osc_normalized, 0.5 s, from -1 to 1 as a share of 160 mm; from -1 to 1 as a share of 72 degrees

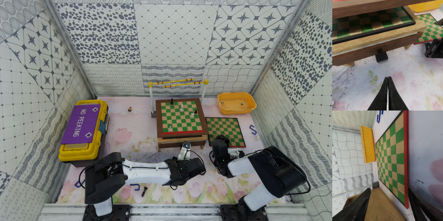R 340 -268 50, 82 -32 -48, -48 7 -87, 75. L 224 -46 99, 70 -20 -69, -28 -96 0, 0. Camera -99 49 879, 63 -1 -78, 0 -100 1

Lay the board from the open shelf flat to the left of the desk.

[0.017, 0.026, 0.289, 0.010, -0.022, 0.005, 0.04, 0.000, -0.002, 0.002, 0.000, 0.000, 0.000, 1.00]
